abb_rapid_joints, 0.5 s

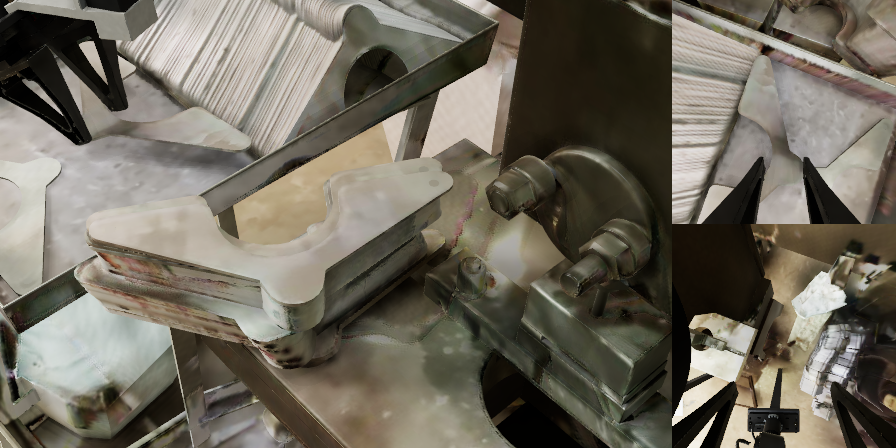R joints -12 78 99 -84 -6 -11, 279 -352 303, 47 1 -88, 1 -100 -1, 93. L joints 22 127 93 -71 31 115, 367 367 31, 1 -56 -83, -100 -3 1, 40. Camera -26 -47 460, 62 34 -70, 49 -87 0
T_ROB_R: MoveAbsJ [-12.0,77.7,98.8,-83.5,-6.2,-11.0], vmax, fine, tool0;
T_ROB_R: g_MoveTo 93.2;
T_ROB_L: MoveAbsJ [22.4,126.5,93.3,-70.8,31.1,114.6], vmax, fine, tool0;
T_ROB_L: g_MoveTo 40.0;

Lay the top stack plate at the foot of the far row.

T_ROB_L: MoveAbsJ [22.4,128.5,93.4,-70.5,30.3,117.8], vmax, fine, tool0;
T_ROB_L: g_MoveTo 29.0;
